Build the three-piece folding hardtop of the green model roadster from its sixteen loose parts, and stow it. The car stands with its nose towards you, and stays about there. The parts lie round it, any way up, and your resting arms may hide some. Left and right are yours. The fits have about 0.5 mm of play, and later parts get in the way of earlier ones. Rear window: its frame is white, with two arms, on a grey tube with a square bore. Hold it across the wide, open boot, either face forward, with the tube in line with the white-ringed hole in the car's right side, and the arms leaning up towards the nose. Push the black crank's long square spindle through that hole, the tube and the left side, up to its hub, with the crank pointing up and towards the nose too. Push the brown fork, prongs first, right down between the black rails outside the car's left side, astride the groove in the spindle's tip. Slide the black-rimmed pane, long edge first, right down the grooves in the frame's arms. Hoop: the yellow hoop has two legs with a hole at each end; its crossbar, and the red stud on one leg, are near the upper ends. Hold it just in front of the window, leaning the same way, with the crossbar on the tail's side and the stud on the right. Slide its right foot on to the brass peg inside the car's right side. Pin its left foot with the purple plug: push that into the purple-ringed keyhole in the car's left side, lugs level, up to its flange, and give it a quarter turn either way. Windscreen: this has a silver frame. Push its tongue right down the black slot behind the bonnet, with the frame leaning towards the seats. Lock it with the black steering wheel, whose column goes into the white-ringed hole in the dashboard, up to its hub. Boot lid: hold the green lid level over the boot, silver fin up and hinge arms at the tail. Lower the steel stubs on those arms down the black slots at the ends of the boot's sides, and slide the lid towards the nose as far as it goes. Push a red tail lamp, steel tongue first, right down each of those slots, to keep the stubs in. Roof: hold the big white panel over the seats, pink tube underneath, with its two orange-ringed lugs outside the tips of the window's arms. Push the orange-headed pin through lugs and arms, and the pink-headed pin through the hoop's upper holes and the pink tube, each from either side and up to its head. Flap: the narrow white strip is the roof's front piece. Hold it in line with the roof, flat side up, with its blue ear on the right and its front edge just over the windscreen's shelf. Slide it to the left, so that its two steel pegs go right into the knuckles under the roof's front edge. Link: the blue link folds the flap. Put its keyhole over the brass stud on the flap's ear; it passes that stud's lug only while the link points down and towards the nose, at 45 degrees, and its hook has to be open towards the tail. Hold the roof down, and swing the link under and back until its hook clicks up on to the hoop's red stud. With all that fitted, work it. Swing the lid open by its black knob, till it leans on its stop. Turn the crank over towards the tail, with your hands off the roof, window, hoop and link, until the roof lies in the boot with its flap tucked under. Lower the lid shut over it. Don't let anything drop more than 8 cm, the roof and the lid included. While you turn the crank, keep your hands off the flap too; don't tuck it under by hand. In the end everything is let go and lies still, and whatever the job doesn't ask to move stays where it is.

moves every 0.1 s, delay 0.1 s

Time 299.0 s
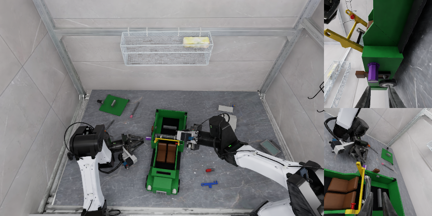C550 R514670364414531541517442580016 L473706375596502527500600494028

R533530497485517496500 L486483492494495500500
R543539499483523498500 L490481493489491500500
R548542503483527499500 L490481497486488500500
R547539506484528500500 L488484500484485500500
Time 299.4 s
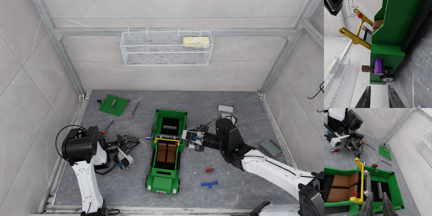C550 R521671363418531548527447580016 L470702373595504532501599485028

R547535507485529501500 L486488501481484500500
R548534507485529502500 L486489502480484500500
R549535506485529502500 L486489502479483500500
R549536506485529503500 L486490501478483500500
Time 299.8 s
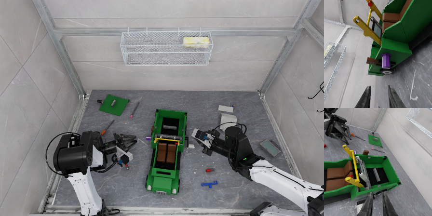C550 R535674364431530566552457574016 L467697374589512545504594467028

R549537505485529503500 L486492499477483499500
R549537505485530503500 L486493499477483499500
R550537504485530503500 L486494498477483499500
R551537503485530503500 L487494497476483499500
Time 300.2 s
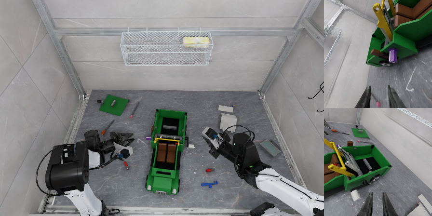C550 R546678365446530578571466562016 L463694374581522554511586450028

R552538503484530503500 L488494496476484499500
R553539502484530503500 L487494497477484499500
R553541500484530503500 L487492499478484499500
R553544498483530502500 L487489500479484499500
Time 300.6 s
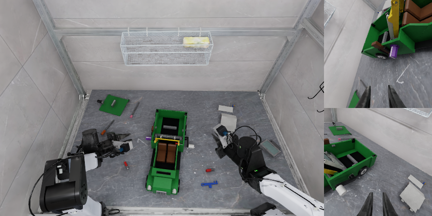C550 R559679367464530588587476543016 L460693373572535559520571433028

R553544496482529502500 L487487500479484500500
R553544496482529503500 L487487499479484500500
R554545494482530503500 L487487498479484500500
R553547492481529503500 L489488496479484500500
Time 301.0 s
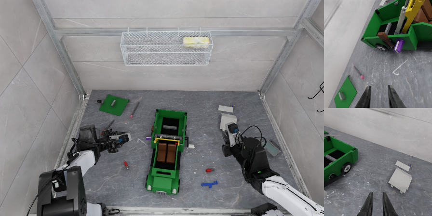C550 R572682369484533593597486522016 L455690374563548561532556424028

R552547491481529503500 L490487495479484500500
R553547491481529503500 L490486495480484500500
R552547490480529503500 L489485496481484500500
R552545490480529504500 L489485495481484500500
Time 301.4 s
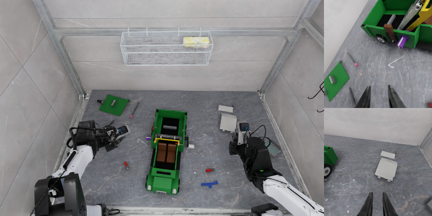C550 R583686370501539592600494502016 L452689374554560559543540419028

R551541490482529504500 L489484495481485500500
R550536491483529504500 L490484495481485500500
R549534490484529504500 L490486494480485499500
R549534489483529504500 L491490493479485499500
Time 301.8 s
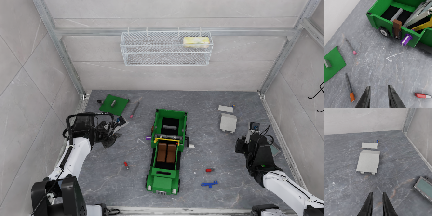C550 R597692371522548585597501474016 L448684373545572553557522421028

R549534487483529505500 L491491492479485499500
R549534486483529505500 L492491493481486500500
R548535484483529505500 L493490493484488500500
R547535483482529505500 L494492494487490500500
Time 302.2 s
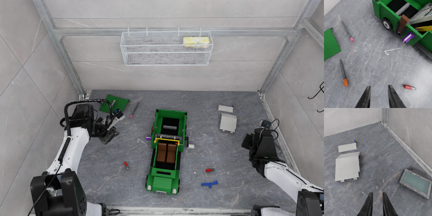C550 R610695372538555575587507451016 L445682372538582543569506428028

R546535482482529505500 L496493494490493500500
R544534481482527505500 L498494496495496500500
R539533479483524504500 L500493498
R532532477483521504500 L500493500
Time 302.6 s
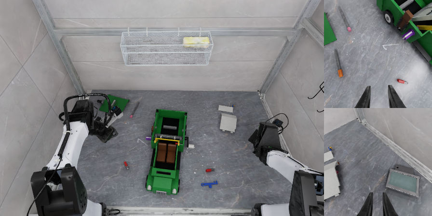C550 R623698374549562561572511432016 L444682370536586536573498432028

R521529476484516502500 L501492502
R518528476484514501500 L501491503503500501500
R517527476484513501500 L501491504504501501500
R518527477484512501500 L501491504504501501500
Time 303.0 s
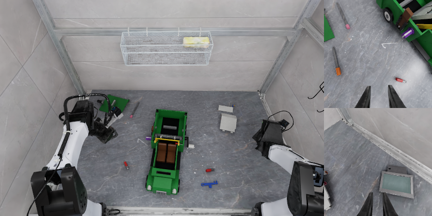C550 R627700374553565555564512424016 L444683369536587535574497433028

R517526477484512501500 L501490504504501501500
R514525476484510500500 L501490504504501501500
R513526476484509500500 L501490504504501501500
R513526476484509500500 L501490505505502501500
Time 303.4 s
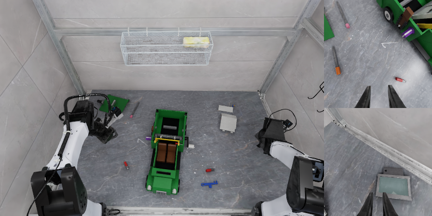C550 R630701374554567551559513420016 L444683369535587535574497433028

R514526476483510500500 L501490505505502501500
R511524477484509500500 L501490505505502500500
R509523476484507499500 L501490505505502500500
R507523475485506499500 L501490505505502501500
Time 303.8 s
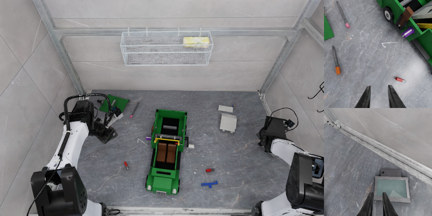C550 R632701374555568548555513418016 L444683369535587535574497433028

R506523475485505499500 L501490505505502501500
R506523475485505499500 L501490505505502500500
R505523476485505498500 L501490505505502500500
R505523476485505498500 L501490505505502501500
R505523476485505498500 L501490505505502501500
R505523476485504499500 L501490505505502500500
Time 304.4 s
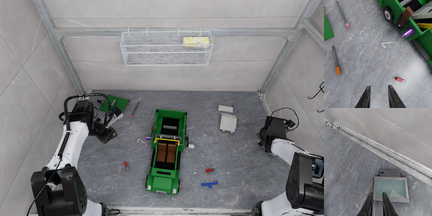C550 R633701374556568547554513417016 L444683369535587535574497433028

R504523476485504499500 L501490505505502500500
R504521478486504499500 L501490505505502501500
R504518480487503499500 L501490505505502501500
R503518480488503499500 L501490505505502500500
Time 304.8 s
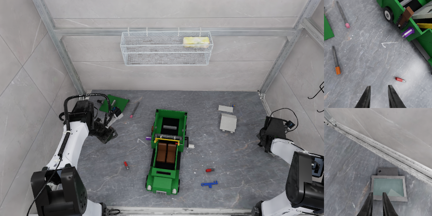C550 R633703373556570544554510416016 L444683369535587535574497433028

R503517481488503499500 L501490505505502500500
R503516481488503499500 L501490505505502501500
R503516481488503499500 L501490505505502501500
R503516482489503499500 L501490505505502501500
R503516482489503499500 L501490505505502501500
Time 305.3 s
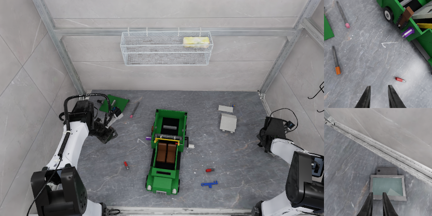C550 R633703372557570544553509416016 L444683369535587535574497433028

R503516482489503499500 L501490505505502500500
R503516482489503499500 L501491505504502500500
R503516482489503499500 L501492503504501500500
R503516482489503499500 L502494503503501500500
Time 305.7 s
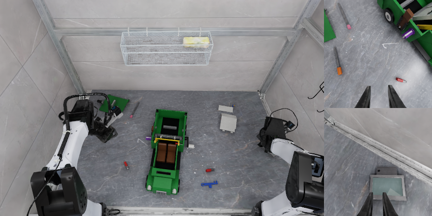C550 R633704372557570543553508416016 L444682370535586536574498433028

R503514484490502499500 L502495502503501500500
R502510487493502500500 L502495502503501500500
R501506492495501500500 L501495502503501500500
R500504494497500500500 L501495502503501500500
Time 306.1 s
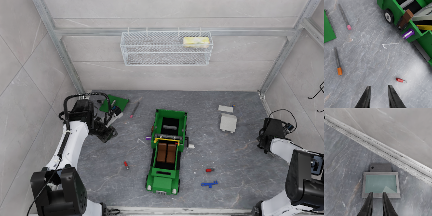C550 R634706369558572537552503414016 L444682370535586536574498433028

R500504495 L501495502503501500500
R500503496 L501495502503501500500
R500503496 L501495502503501500500
R502510497498500500540 L501495502503501500500
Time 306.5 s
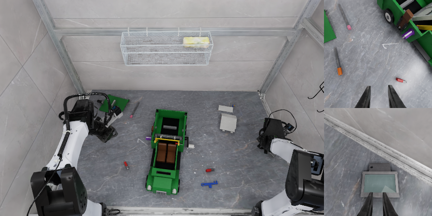C550 R634706369558572537552503414016 L444682370535586536574498433028

R505517499498500500540 L501495502503501500500
R506523500498500499540 L501495501
R505523500499499499539 L501496501
R504518501499499499529 L501496500
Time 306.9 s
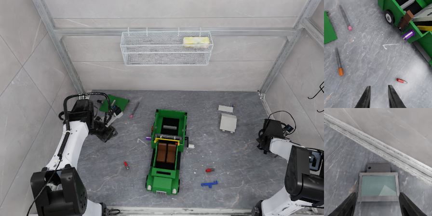C550 R635712369558573535550501414083 L444681371535586537574499433028

R503510501500499499510 L501497500
R503508502 L501497500
R503508501 L501497500
R503510501 L501497500
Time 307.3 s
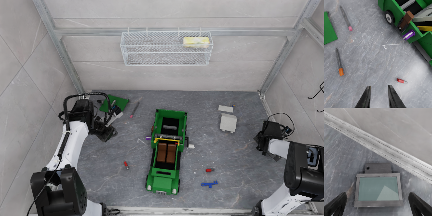C550 R636714370559573535550502413093 L444681371535586537574499433028

R502512499 L501497500
R501513499 L501497500
R500510499 L501497500
R500508498 L501497500
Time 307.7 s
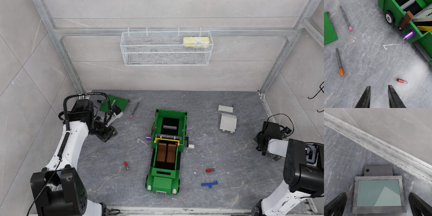C550 R637717370559572535550502413093 L444681371535586537574499433028

R499506497 L501497500
R499505497 L501498500
R498506496
R498506496
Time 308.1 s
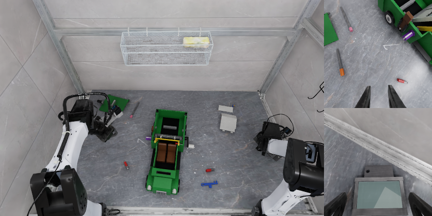C550 R637716371559572536550502413093 L444681371535586538574500432028

R498506496
R498506496
R498506496
R498506496
R498505497
R499504499
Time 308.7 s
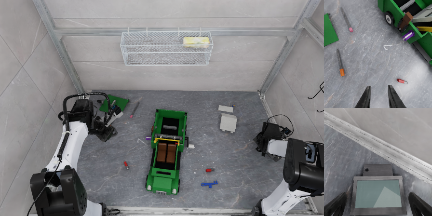C550 R637717370559572535550501414093 L444680371535585538574500432028

R499502500
hold
hold
R500504501
R500507501
